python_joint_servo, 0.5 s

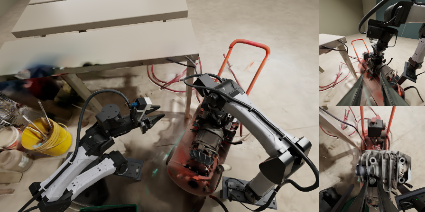R joints 44 102 103 -80 22 58, 305 -103 675, 39 -14 -91, -28 -96 3, 19. L joints -33 36 45 -20 22 5, 190 116 790, 57 -80 -17, -81 -58 -1, 34. Camera -86 8 1343, 47 18 -87, 20 -98 -9
right.servo_j([0.762, 1.779, 1.797, -1.399, 0.383, 1.012])
right.gripper.move(0.019)
left.servo_j([-0.574, 0.623, 0.785, -0.355, 0.379, 0.080])
left.gripper.move(0.034)

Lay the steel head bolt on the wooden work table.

right.servo_j([0.761, 1.764, 1.733, -1.347, 0.382, 1.011])
left.servo_j([-0.575, 0.623, 0.785, -0.355, 0.379, 0.080])
left.gripper.move(0.033)
